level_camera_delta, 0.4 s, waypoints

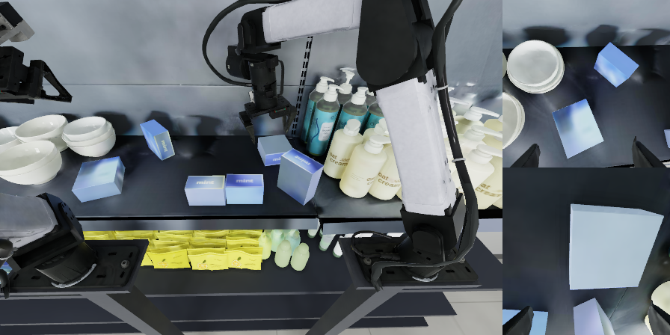R 55 304 485, 17 99 2, 94 -17 31, 91. L -381 160 371, 9 74 66, 100 -7 -5, 71. Camera 404, 1 66 75, 100 -1 0

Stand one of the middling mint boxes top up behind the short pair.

R513514518503509496501 L500500500499500499501
